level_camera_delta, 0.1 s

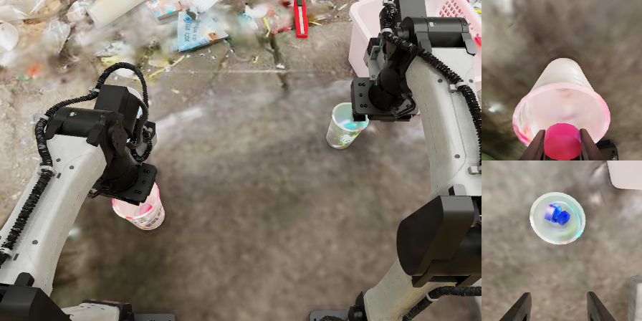R 240 614 371, 1 99 15, 100 -1 -1, 48. L -197 679 242, 0 100 0, 96 1 -27, 29. Camera 817, 0 91 41, 100 0 0

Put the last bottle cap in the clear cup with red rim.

R500500500500500500501 L500518503502499499490
